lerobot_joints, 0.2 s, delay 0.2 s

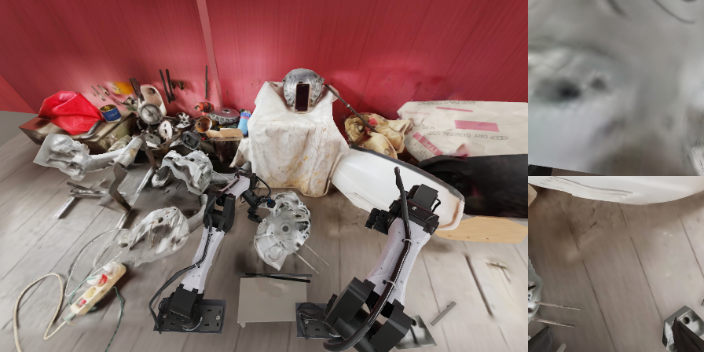R joints -40 70 68 -62 -4 -8, 227 -399 312, 39 -23 -89, -50 -86 0, 91. L joints -15 166 140 -74 40 105, 443 -2 37, -30 -58 -76, -89 45 1, 92. Camera -124 -36 943, 68 5 -74, 4 -100 -3
{"right_j1.pos": -39.6, "right_j2.pos": 69.9, "right_j3.pos": 68.2, "right_j4.pos": -62.0, "right_j5.pos": -4.0, "right_j6.pos": -8.0, "right_grip.pos": 99, "left_j1.pos": -15.3, "left_j2.pos": 166.2, "left_j3.pos": 140.1, "left_j4.pos": -74.4, "left_j5.pos": 39.9, "left_j6.pos": 104.9, "left_grip.pos": 100}

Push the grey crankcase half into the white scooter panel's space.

{"right_j1.pos": -39.6, "right_j2.pos": 69.9, "right_j3.pos": 68.2, "right_j4.pos": -62.0, "right_j5.pos": -4.0, "right_j6.pos": -8.0, "right_grip.pos": 100, "left_j1.pos": -17.6, "left_j2.pos": 160.9, "left_j3.pos": 132.9, "left_j4.pos": -70.5, "left_j5.pos": 41.9, "left_j6.pos": 101.8, "left_grip.pos": 100}
